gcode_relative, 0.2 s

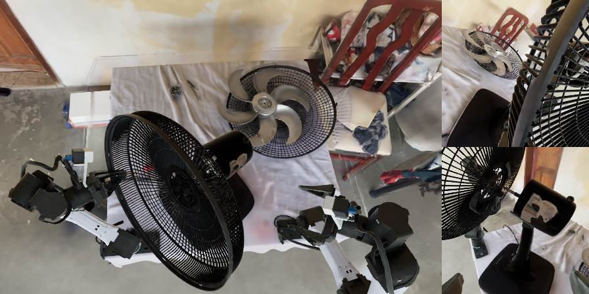R 1 -174 421, 45 88 -15, 89 -45 2, 92. L 147 266 330, 48 -86 -19, -59 -48 65, 10. Camera -131 53 1143, 38 -7 -92, -9 -99 4

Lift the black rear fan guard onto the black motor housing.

T2 G91 G1 X1.2 Y-0.1 Z-1.6 A-0.5 B0.6 C1.0 S0.0
